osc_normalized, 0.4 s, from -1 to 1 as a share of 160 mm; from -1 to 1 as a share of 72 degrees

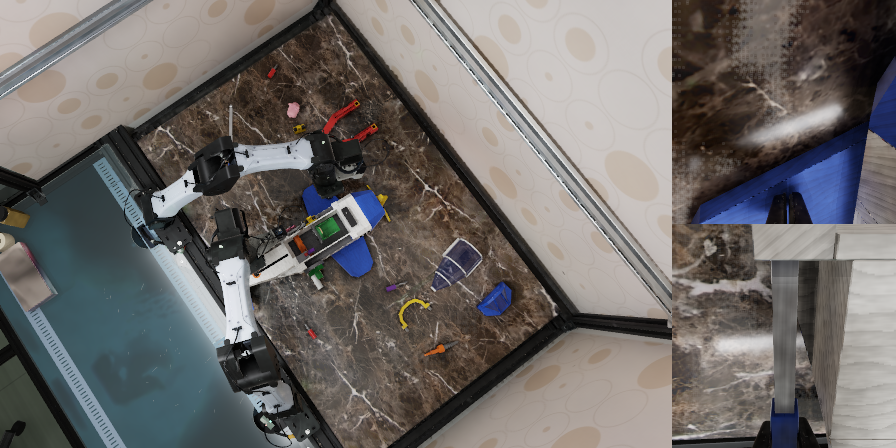R 147 61 86, 4 1 -100, -8 -100 -1, 12. L 414 86 25, -13 -31 -94, -19 -92 33, 2. Camera 262 -157 1346, 9 12 -99, 81 -59 0

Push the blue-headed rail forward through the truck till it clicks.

[0.043, 0.000, 0.035, 0.003, 0.001, -0.002, 1.00, 0.000, 0.000, 0.000, 0.000, 0.000, 0.000, 0.98]
